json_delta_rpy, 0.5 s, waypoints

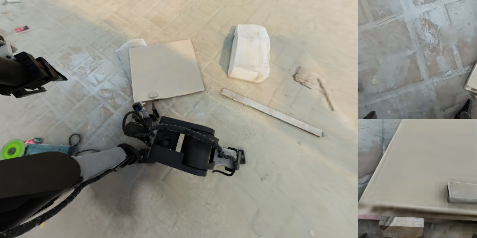R 259 194 20, 93 22 -30, 25 -97 6, 84. L 246 416 266, 31 20 -93, 56 -83 1, 69. Camera 62 4 550, 24 1 -97, 1 -100 0

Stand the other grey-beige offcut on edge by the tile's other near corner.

{"right": {"position": {"x": -13.0, "y": -60.6, "z": 46.6}, "rotation": {"roll": 2.7, "pitch": 2.6, "yaw": 4.2}, "grip": 0.73}, "left": {"position": {"x": 13.6, "y": -64.7, "z": -42.8}, "rotation": {"roll": -3.8, "pitch": 5.8, "yaw": -5.1}, "grip": 0.73}}
